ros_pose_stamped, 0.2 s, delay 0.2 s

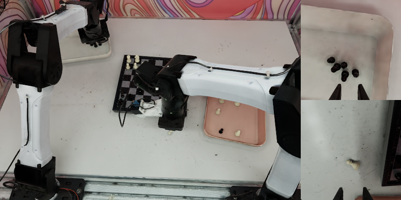R 194 -40 69, 4 -5 -100, 99 -14 5, 24. L 556 255 56, 48 17 -86, 36 -93 1, 19. Camera -126 1 708, 53 4 -85, 5 -100 -1
right_pose: {position: {x: 0.1936, y: -0.0399, z: 0.0691}, orientation: {x: 0.755, y: 0.655, z: 0.000, w: 0.031}}
right_gripper: {position: 0.0237}
left_pose: {position: {x: 0.5564, y: 0.2552, z: 0.0556}, orientation: {x: -0.949, y: -0.176, z: -0.259, w: 0.042}}
left_gripper: {position: 0.0190}

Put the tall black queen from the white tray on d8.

right_pose: {position: {x: 0.2001, y: -0.0421, z: 0.0790}, orientation: {x: 0.614, y: 0.784, z: -0.009, w: 0.090}}
right_gripper: {position: 0.0238}
left_pose: {position: {x: 0.5605, y: 0.2626, z: 0.0599}, orientation: {x: -0.946, y: -0.183, z: -0.265, w: 0.044}}
left_gripper: {position: 0.0182}
